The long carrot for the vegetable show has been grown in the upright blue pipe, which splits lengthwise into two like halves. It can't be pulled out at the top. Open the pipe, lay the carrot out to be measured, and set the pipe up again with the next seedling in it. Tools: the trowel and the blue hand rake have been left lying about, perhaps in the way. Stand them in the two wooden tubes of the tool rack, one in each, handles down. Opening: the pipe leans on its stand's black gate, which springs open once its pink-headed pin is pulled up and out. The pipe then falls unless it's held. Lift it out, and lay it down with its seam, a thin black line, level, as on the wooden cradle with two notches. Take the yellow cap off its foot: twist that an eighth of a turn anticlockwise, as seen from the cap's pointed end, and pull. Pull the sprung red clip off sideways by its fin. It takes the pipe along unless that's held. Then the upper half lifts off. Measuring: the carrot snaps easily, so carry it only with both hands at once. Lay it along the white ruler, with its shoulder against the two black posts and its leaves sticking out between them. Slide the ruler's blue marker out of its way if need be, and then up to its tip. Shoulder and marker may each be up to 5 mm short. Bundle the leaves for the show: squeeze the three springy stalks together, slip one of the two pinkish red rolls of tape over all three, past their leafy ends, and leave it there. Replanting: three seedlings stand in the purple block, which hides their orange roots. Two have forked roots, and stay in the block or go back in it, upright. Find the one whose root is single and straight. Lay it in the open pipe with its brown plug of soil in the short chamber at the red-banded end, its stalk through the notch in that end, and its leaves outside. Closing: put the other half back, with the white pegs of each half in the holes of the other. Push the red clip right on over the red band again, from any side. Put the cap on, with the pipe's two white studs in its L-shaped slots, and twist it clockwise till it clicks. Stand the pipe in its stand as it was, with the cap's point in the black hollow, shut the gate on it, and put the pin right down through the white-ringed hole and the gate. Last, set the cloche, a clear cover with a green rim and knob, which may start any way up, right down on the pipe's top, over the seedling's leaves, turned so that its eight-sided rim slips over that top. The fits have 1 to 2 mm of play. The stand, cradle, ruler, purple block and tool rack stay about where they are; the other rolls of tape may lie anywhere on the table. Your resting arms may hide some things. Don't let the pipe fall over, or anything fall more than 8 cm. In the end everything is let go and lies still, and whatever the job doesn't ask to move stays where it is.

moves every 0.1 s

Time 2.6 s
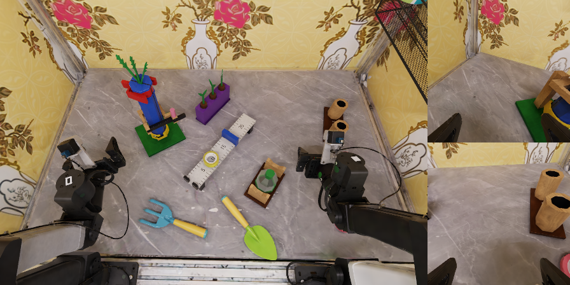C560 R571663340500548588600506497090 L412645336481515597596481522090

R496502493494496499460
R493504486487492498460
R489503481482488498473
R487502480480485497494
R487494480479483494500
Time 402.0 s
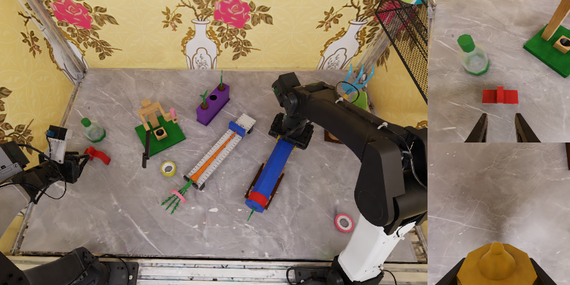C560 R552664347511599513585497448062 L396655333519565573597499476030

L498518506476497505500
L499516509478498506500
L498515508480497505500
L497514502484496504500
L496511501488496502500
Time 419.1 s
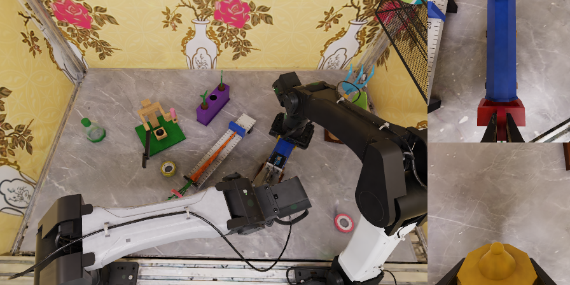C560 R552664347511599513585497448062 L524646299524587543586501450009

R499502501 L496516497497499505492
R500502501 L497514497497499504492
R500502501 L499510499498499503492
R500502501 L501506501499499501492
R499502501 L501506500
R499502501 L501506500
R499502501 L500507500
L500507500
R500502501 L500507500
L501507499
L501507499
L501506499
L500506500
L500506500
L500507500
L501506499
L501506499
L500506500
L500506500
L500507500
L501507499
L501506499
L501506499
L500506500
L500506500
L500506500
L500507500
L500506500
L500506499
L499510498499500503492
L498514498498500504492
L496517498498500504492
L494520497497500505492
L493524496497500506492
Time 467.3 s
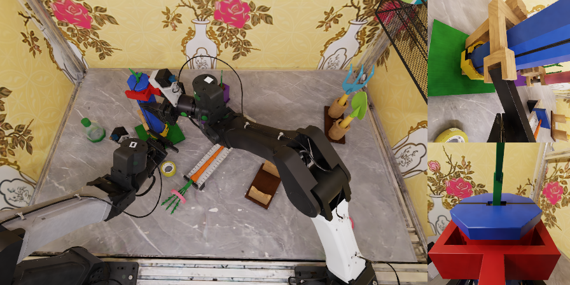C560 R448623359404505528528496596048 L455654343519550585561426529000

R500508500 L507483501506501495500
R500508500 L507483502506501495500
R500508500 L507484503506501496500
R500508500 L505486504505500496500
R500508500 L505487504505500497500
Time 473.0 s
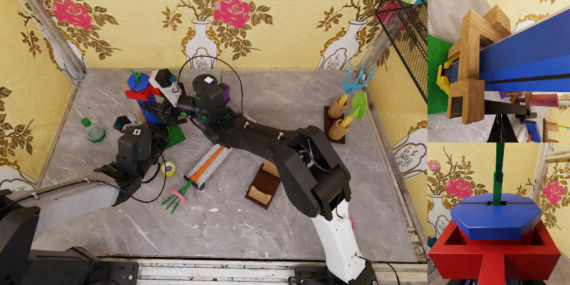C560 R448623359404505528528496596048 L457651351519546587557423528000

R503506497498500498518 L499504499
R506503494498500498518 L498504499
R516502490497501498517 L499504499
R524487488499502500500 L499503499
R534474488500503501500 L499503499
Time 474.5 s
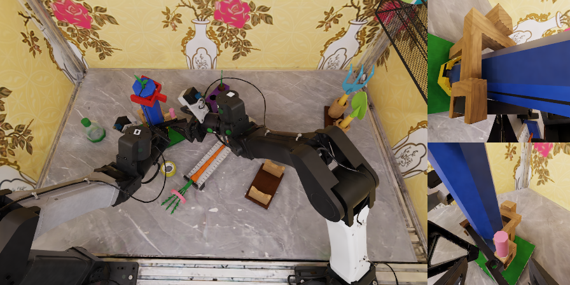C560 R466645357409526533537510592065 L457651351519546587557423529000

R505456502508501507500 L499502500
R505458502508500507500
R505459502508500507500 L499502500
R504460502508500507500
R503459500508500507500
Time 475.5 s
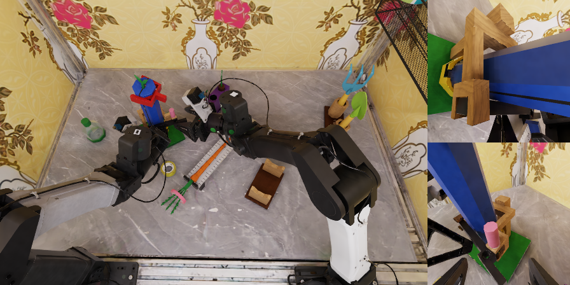C560 R469646358410528535539511592065 L456652351519547586558424529000

R499455499509499508500
R499455499509499508500
R499455499509499508500
R499455499509499508500
R499455499509499508500
R499456499509499508500
R499460499508499507500
R499472499506499505500
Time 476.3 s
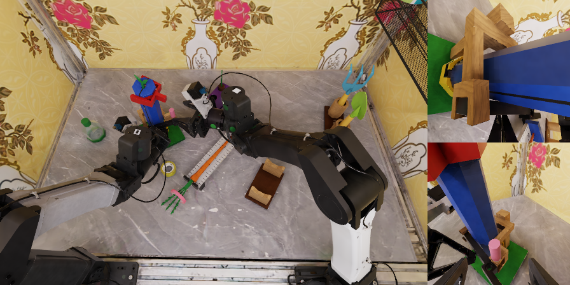C560 R469638358409522536538507592065 L456652351519547586558424529000

R499485499503499503500
R499490499
R500491499
R500491499
R500491499
R500491499
R500491499
R500492499
R500492499
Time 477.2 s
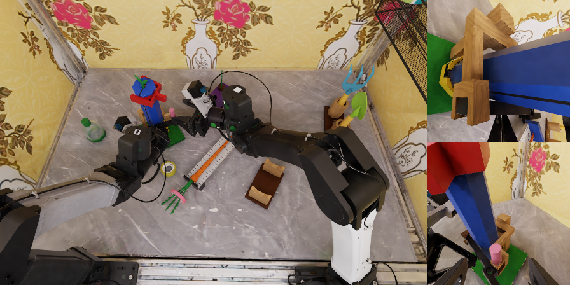C560 R468637358409520536537506593065 L456652351519547586558424529000

R500494499
R500496500
hold
hold
hold
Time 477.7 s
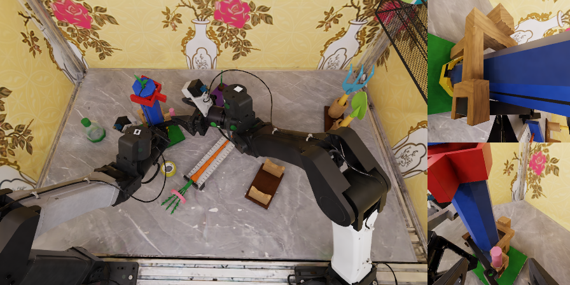C560 R468635358408519536537505593065 L456652351519547586558424529000

R494504502499500500470 L501497501501500499500
R490508503499499500470 L501496502502500499500
R489508503499499500484 L501495502
R488511506 L502493503503500498500
R486517505 L502492504503500498500
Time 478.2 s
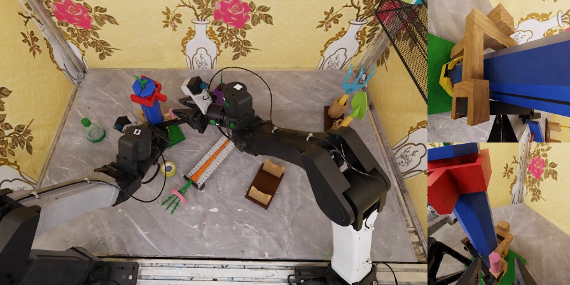C560 R468633359408517536537504593036 L456652351519547586558424529000

R485522505497499498500 L502491504504500498500
R485523503497498498500 L503490504504500498500
R485521503497498498500 L502490504504500498500
R485520503498498498500 L502490504504500498500
R484521502498498498500 L502491504504500498500
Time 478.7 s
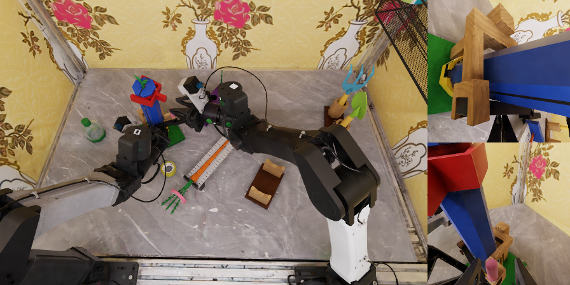C560 R465635361408516535536504593036 L456652351519547586558424529000

R485521501497498498500 L502490504504500498500
R488521500497499498500 L502490504504500498500
R490519500497499498500 L502490504504500498500
R492518500497499498500 L503490504504500498500
R492518500497499498500 L502490504504500498500
R492518500497499498500 L502491504504500498500
R492518500497499498500 L502491504504500498500
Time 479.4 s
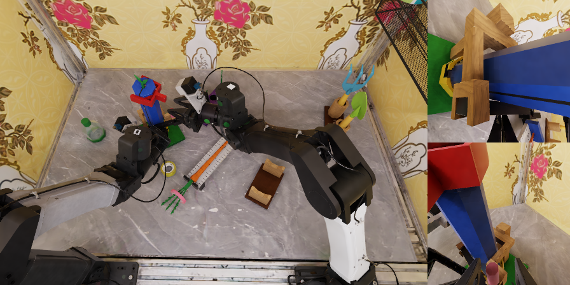C560 R464635361408517535536504593036 L456652351519547586558424529000

R492518500497499498500 L502491504504500498500
R493517499497499498500 L502491504504500498500
R496512499 L502491504504500498500
R498505500 L502492503503500498500
L502493503
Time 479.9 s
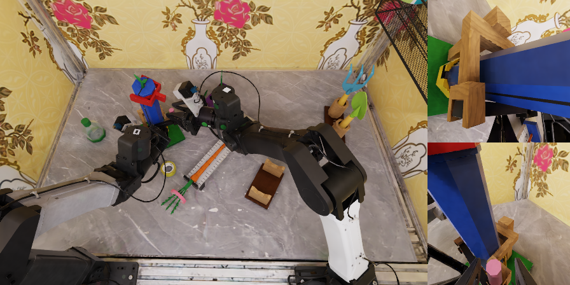C560 R462640361408519533535506594036 L457651352519545587558423528000

L502494502
L502494502
L502494502
L502494502
L502494502
L502494502
L502495502
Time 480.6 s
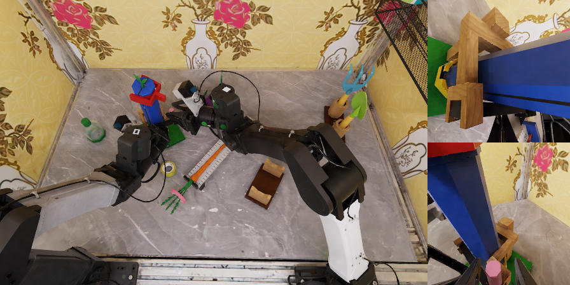C560 R462640361408519533535506594036 L457650352519545587557423527000

L501496502
L501496501
L501497501
L501497501
L501497501
L501497501
L501497501
R499500499500500500495 L501497501
R498500498500500500495 L501497501
R498499498500500500494 L501497501
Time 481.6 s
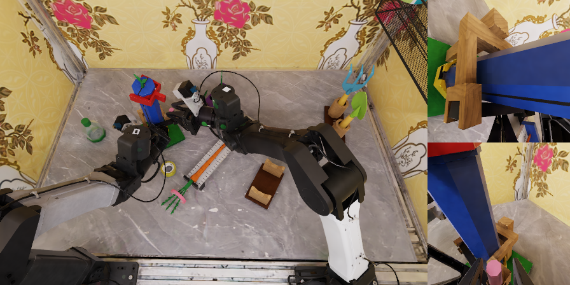C560 R462640361408519533535506594032 L457650352519544588557422527000

R498499498500500500494 L501497501
R498499498500500500494 L501497501
R499500498500500500494 L501497501
R498500498500500500494 L501497501
R499500499500500500494 L500498501
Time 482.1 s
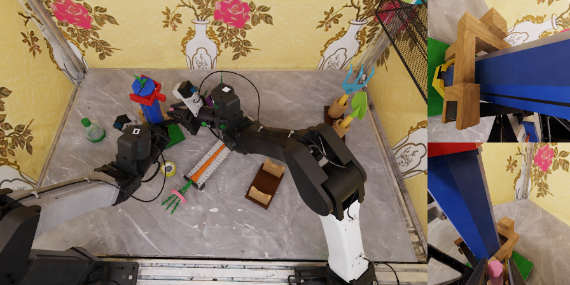C560 R461640360407519533535506594021 L457650352520544588557422527000

R499500499500500500494 L500498501
R499500499500500500494
R500499500500500500494
R500500500500501500494
R500500500500501500495
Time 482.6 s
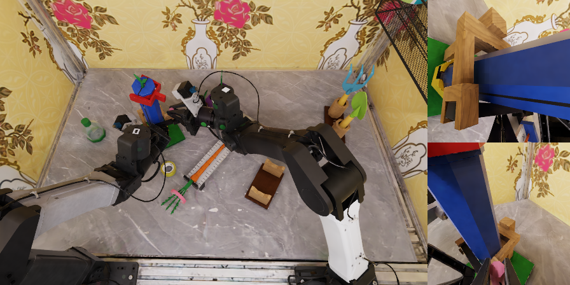C560 R461640360407519533534506594014 L457650352520544588556422527000

R501496500501500500495
R501492499502500501507
R501488499
R501484499503500501500
R501481499503500502500
R502477499504500502500
R502474498504500503500
R502470498505500503500
R502470498505500503500
R502470498505500503500
R502470498505500503500
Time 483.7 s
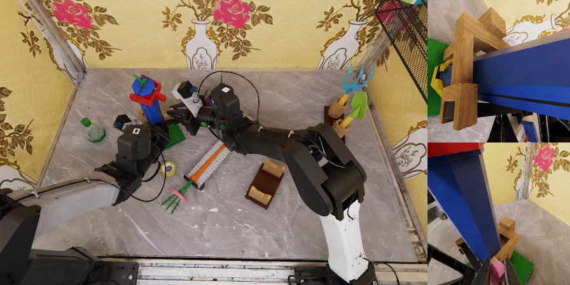C560 R461640360407519533535506594014 L457650352520544588556422526000

R502470498505500503500
R501472498505500503500
R501480498504500503500
R500492498
L499503498
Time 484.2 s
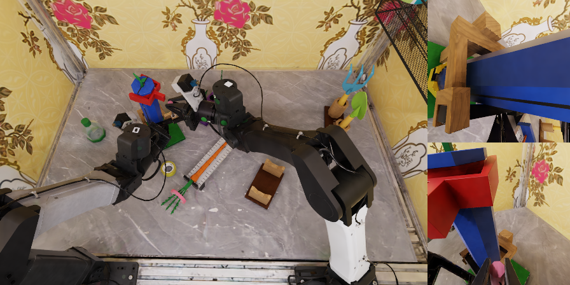C560 R462632360407515534535503594014 L457648353520542588556421525000

R499504499 L498505497
R499504499 L498505497
R499504499 L499505497
R499504499 L499505497
R499504499 L499505497
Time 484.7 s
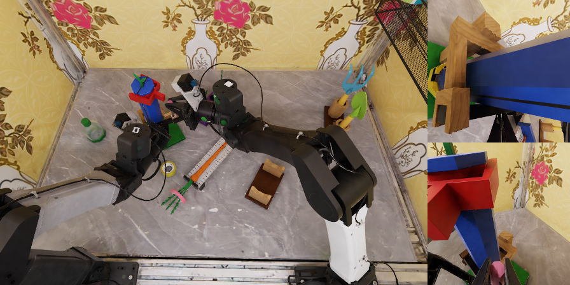C560 R462631360407514534535502594014 L457648353520542588556421525000

R499506499 L499505497
R500506499 L499505497
R500507500 L498505497
R500507500 L498505497
R500508500 L499505497
R500508500 L498505497
R500507500 L499505497
R500508500 L498505497
R500508500 L499505497
R500508500 L498505497
R500508500 L499505497
R500508500 L499505497
R500508500 L497506498
R500507500 L496507499498499501500
R500507500 L495509500498499501500
R500507500 L494510501497498502500
R500507500 L495510501497498502500
R500507500 L495510501497499502500
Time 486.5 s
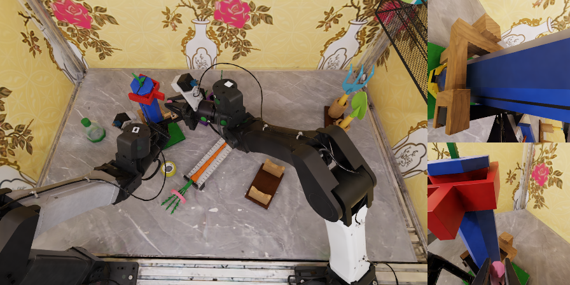C560 R462630360407514534535502594014 L457648353520542589556421525000

R500507500 L496510501497499502500
R500507500 L496510501497499502500
R500507500 L496510500497499502500
R500506500 L496510500497499502500
R500505500 L496510500497499501500
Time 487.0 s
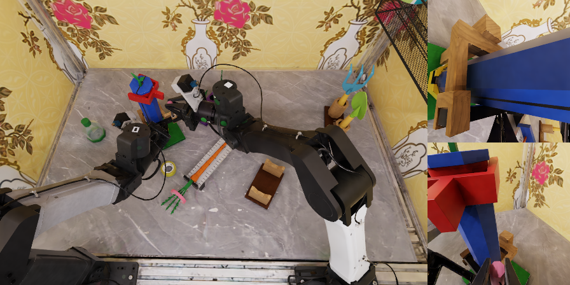C560 R462631360407514534535502594014 L457648353519542589556421525000

R500503500 L496510500497499501500
L496510500497499502500
L496510500497499502500
L496510500497499502500
L496510500497499501500
L497510500497499501500
L497510500497499501500
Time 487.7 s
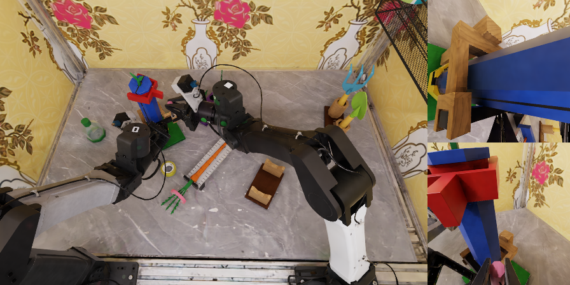C560 R462632360407514534535502594014 L457648354519542589556421526000

L497509499497499502500
L497509499497500501500
L497509499497500501500
L497509499497500501500
L498509499497500501500
L498509499497500501500
L498509499497500501500
L498509499497500501500
L498509499497500501500
L498507499
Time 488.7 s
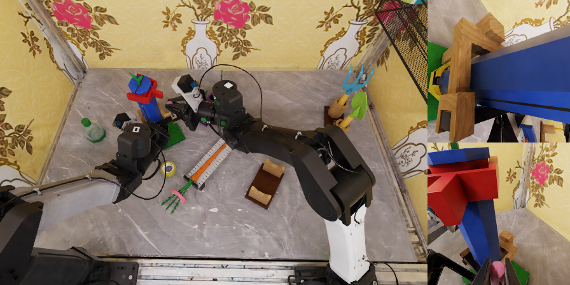C560 R462632360407514534535502594014 L457649354519543588556421526000

L498505499
L498504499
L498504499
R500505500499500499500 L498504499
R500508501498500498500 L498504499
R500513501497500498500 L498504499
R499517501497500497500 L498503499
R499520501496500497500 L498502499
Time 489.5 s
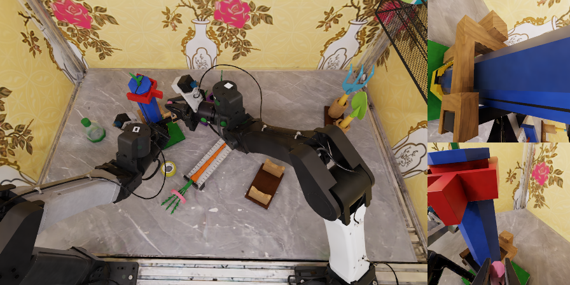C560 R461632360407513534535502594014 L457650354519544588556422527000

R500523501495500496500 L499501499
R500526501495500496500
R500529501494500495500
R500531502493500494500
R501532502492501494500
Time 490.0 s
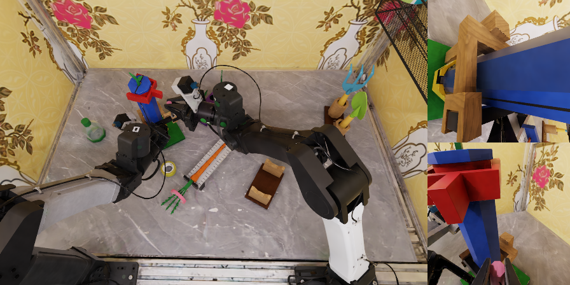C560 R461632360406511534534500594014 L456651354519545588556422528000

R501532502492501493500
R501531501492501493500
R501519500494501495500
R501503499497500498500
hold
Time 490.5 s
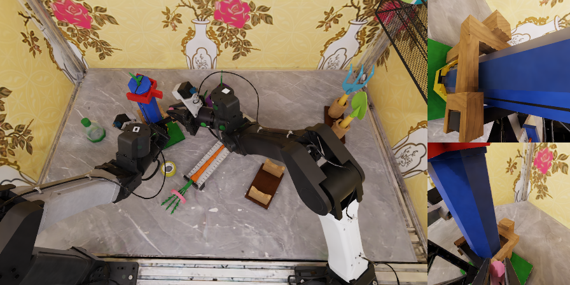C560 R461640361407517533535505594014 L456651353518545587556422528000

hold
R500497500500500500530 L499497485501502500540
R500493500502500502530 L498495470501504499540
R499488501504500503517 L498493464501506498540
R505484499504500503500 L494492461501507500540
